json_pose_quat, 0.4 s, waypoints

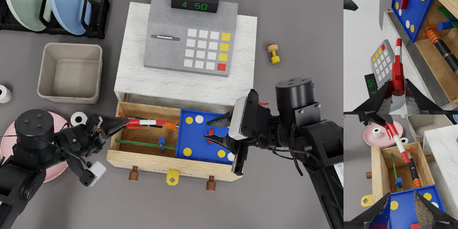R 319 -77 254, 10 79 -60, 97 -22 -13, 28. L 328 108 233, 50 -76 -41, -19 37 -91, 14. Camera 160 5 907, 28 0 -96, 6 -100 2
{"right": {"position": [0.319, -0.077, 0.254], "rotation": [0.319, -0.717, -0.537, -0.310], "gripper": 0.028}, "left": {"position": [0.328, 0.108, 0.233], "rotation": [0.165, -0.220, 0.811, -0.516], "gripper": 0.014}}

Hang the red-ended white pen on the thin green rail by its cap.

{"right": {"position": [0.307, -0.104, 0.239], "rotation": [0.174, -0.725, -0.606, -0.278], "gripper": 0.031}, "left": {"position": [0.328, 0.106, 0.215], "rotation": [0.198, -0.159, 0.890, -0.380], "gripper": 0.000}}
